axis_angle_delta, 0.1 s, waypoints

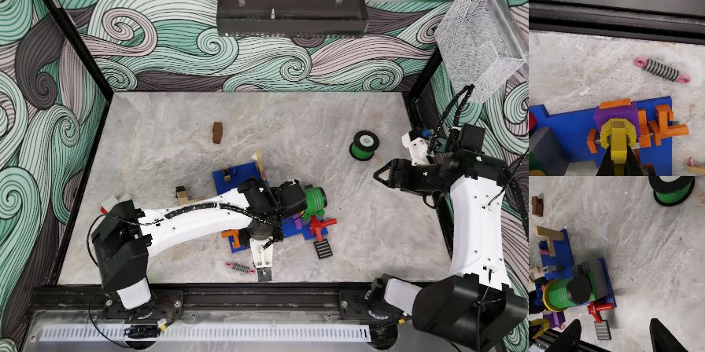R 269 -307 221, 42 41 -81, 0 -89 -45, 58. L 143 2 115, -1 -2 -100, -8 100 -2, 10. Camera -90 0 890, 48 -1 -88, 0 -100 1

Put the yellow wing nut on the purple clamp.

right position: 0.0 0.0 0.0; rotation: 0.61 0.38 -0.69 0.2; gripper: 5.8
left position: 0.0 0.0 0.0; rotation: 0.82 -0.32 -0.48 0.9; gripper: 0.0
